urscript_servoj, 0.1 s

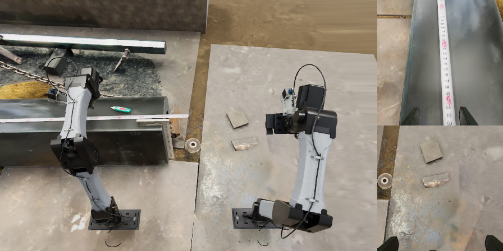R joints -13 77 99 -84 -6 -12, 273 -348 414, 47 0 -88, 0 -100 0, 92. L joints 6 117 121 -90 -47 -79, 377 466 351, -3 73 -68, 100 -3 -7, 44. Camera -114 -36 1091, 50 2 -87, 0 -100 -3
servoj([-0.2305, 1.3444, 1.7204, -1.4724, -0.1006, -0.2076]) # right
rq_move(0) # right
servoj([0.1100, 2.0342, 2.1138, -1.5730, -0.8242, -1.3715]) # left
rq_move(134) # left

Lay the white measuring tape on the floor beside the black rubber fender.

servoj([0.1171, 2.0694, 2.1474, -1.5830, -0.8621, -1.3924]) # left
rq_move(136) # left
